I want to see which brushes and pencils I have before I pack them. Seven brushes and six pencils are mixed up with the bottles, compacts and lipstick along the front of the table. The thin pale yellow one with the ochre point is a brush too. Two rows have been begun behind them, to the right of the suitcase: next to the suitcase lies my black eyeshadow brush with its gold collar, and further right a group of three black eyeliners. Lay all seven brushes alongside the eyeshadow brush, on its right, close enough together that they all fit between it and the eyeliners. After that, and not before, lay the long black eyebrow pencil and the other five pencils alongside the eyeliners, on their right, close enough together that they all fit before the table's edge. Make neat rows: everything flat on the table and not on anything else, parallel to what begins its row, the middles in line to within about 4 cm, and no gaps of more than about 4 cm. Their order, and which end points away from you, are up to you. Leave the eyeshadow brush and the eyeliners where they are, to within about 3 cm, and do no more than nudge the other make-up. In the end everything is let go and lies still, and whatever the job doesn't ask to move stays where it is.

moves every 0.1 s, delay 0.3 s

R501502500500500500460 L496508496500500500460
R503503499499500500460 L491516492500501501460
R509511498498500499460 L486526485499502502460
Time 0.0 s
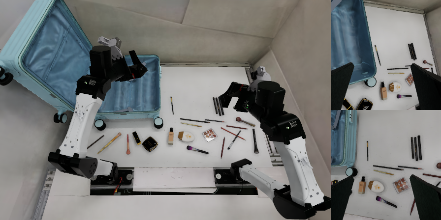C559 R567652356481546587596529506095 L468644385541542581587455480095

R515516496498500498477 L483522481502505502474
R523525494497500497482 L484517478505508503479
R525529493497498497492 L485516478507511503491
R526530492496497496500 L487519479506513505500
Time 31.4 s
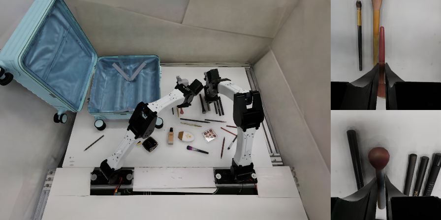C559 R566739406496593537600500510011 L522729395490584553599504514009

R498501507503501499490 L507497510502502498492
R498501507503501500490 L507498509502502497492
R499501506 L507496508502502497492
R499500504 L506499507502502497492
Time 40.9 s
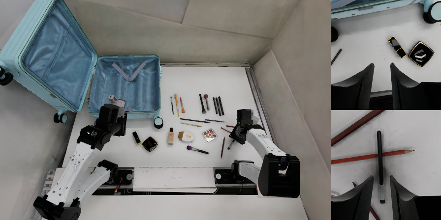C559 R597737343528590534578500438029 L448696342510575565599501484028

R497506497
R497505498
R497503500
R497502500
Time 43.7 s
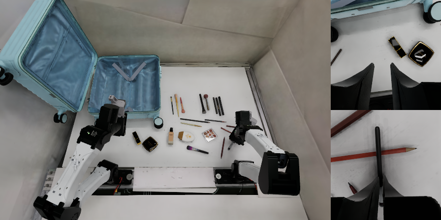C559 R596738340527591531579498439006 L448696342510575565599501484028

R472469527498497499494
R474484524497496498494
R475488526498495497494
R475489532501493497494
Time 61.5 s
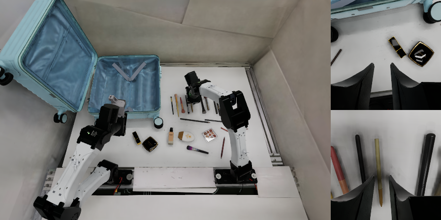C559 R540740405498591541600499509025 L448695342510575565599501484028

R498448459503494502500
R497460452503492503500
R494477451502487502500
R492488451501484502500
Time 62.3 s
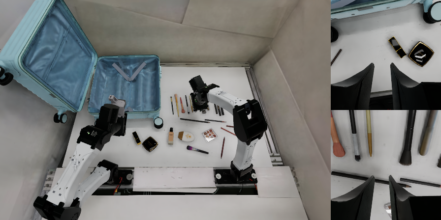C559 R547729381499593535598494517025 L448695342510575565599501484028

R484485459504468507500
R485487457503467506500
R485488456502466506500
R486489456502466506500
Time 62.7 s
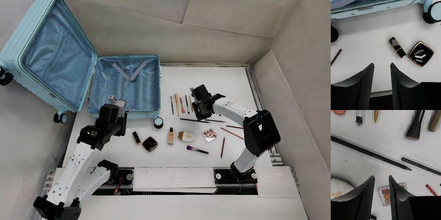C559 R548727367491593536593495536025 L448695342510575565599501484028

R486489454501465506500
R487490452501465506500
R488492451500466505500
R490494449499466504500
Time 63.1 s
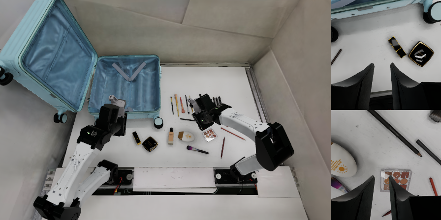C559 R548726354480593532580497560025 L448695342510575565599501484028

R492497453498468504500
R493499457497469503500
R492502464497470504500
R490503468498470504500
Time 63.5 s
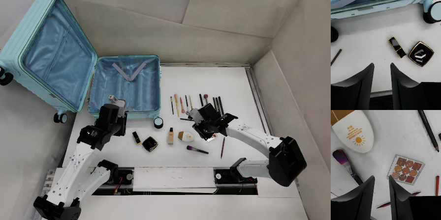C559 R548725343472592528564496577025 L448695342510575565599501484028

R489504474499473505500
R488503479499475505500
R487501485499482506500
R487501490499487506500
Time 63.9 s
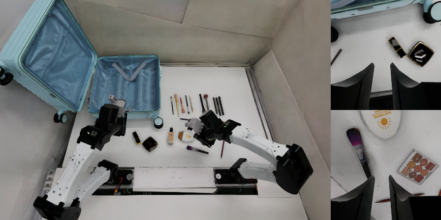C559 R548727334467592520545497589025 L448695342510575565599501484028

R487502492500492506500
R486502494500494507500
R486501493500494506500
R488500494499494506500
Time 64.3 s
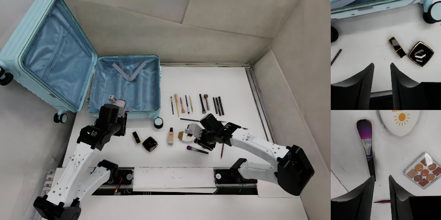C559 R549730330465593515534498594025 L448695342510575565599501484028

R489499493498494505500
R491499492498495505500
R490498493498495505500
R489497494498495505500
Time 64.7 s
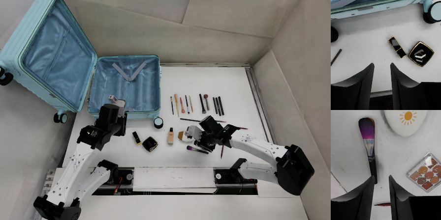C559 R549732329465593515533498594025 L448695342510575565599501484028

R488495495499495505500
R488495496499495506500
R488495496499495506500
R488495496499495506500
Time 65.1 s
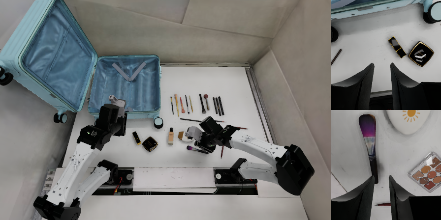C559 R549733329466593514533498594025 L448695342510575565599501484028

R489495496499495505500
R491495497499496504500
R494496499500497503500
R496496501
R498497502
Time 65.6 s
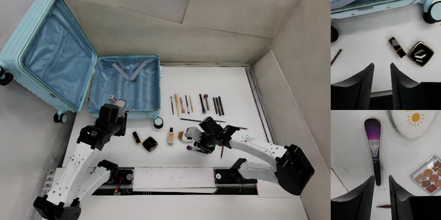C559 R547732327462592511530501595025 L448695342510575565599501484028

R499497502
R499498502
R499498502
R499498502
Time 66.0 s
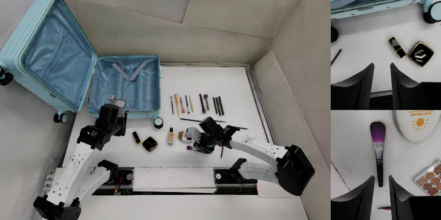C559 R546732327461591510528501596025 L448695342510575565599501484028

R499498502
R499499502
R500499502
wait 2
R495501504502501501508
R490503507504502503508
R490508506504501502506
R494513503502501501500
R500517499
R505520495498501498500
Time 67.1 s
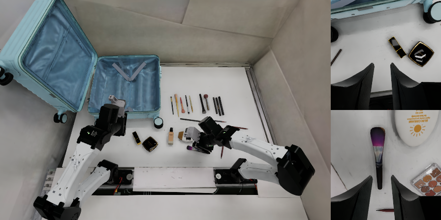C559 R544731328458590512527500596032 L448695342510575565599501484028

R507521494498502497500
R507521494498502497500
R508520493497502497500
R510518492497502496500
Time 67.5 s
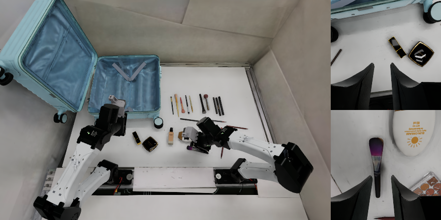C559 R541733329456589514526498597033 L448695342510575565599501484028

R512517491496502496500
R513517489496502495500
R513516490496502495500
R512515491496502496500
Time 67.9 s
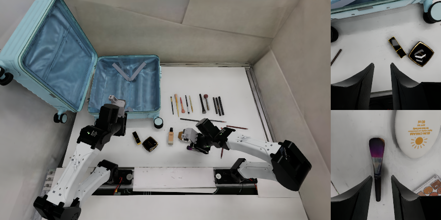C559 R542736329457589513526498597033 L448695342510575565599501484028

R510513492497502496500
R510512492497502497500
R510512492497502496500
R510512492497502497500
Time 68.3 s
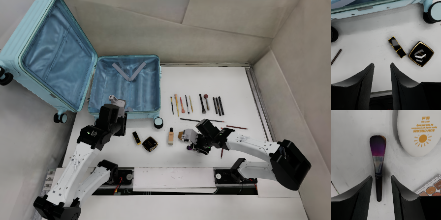C559 R542737328458590512526499597033 L448695342510575565599501484028

R509510493497502497500
R506506496498502498500
R502502500
hold
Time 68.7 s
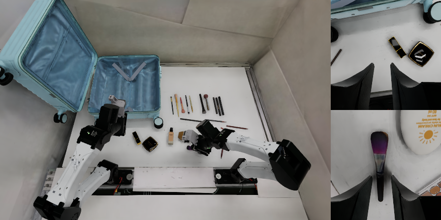C559 R544739326460591510526501597033 L448695342510575565599501484028

hold
R500501500500500500468
R500502500500500500468
R501502499500500500479
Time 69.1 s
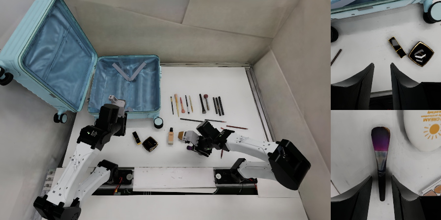C559 R545740326460591510527501596033 L448695342510575565599501484028

R501502499500500500490
R500502499500499500490
R500502498499499500490
R500496498
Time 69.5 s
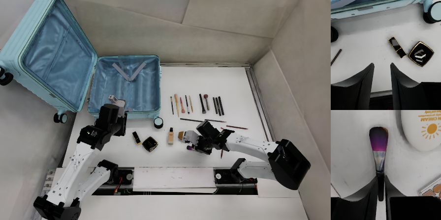C559 R545740327461591511528500596011 L448695342510575565599501484028

R500491498
R500479500500501500490
R500467502500504500490
R499454521500510501490
R499449538500515501490
R503461547499519500490
R506475545498521499490
R507488541498522498490
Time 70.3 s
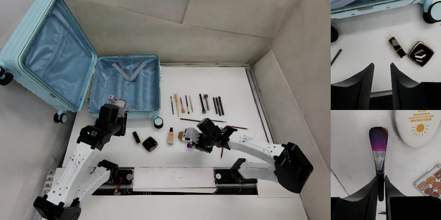C559 R544730332460591515535500594011 L448695342510575565599501484028

R505491543498523499490
R502491548500525500490
R501491552502527501490
R500491554504528502490
